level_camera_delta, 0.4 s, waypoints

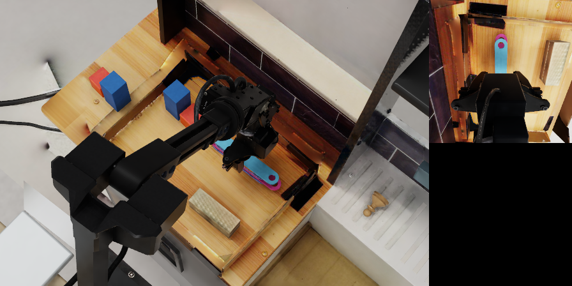R 45 807 332, 1 100 0, -63 0 -77, 43. Camera 857, 0 92 39, 100 0 0

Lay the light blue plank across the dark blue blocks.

R495517502501501501499
